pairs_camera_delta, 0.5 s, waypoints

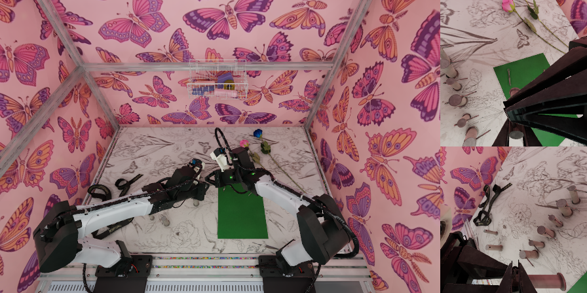R -50 131 808, -83 17 53, 54 -2 84, 6. L -56 159 810, 55 0 84, 83 10 -54, 13. Camera 882, -1 -63 -78

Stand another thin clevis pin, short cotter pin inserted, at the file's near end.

R: position x=+12 y=-3 z=-3 rotation rx=-0.7 ry=-0.1 rz=+0.2 grip=+12 | L: position x=+0 y=-1 z=+1 rotation rx=+0.2 ry=-0.7 rz=-0.7 grip=-13
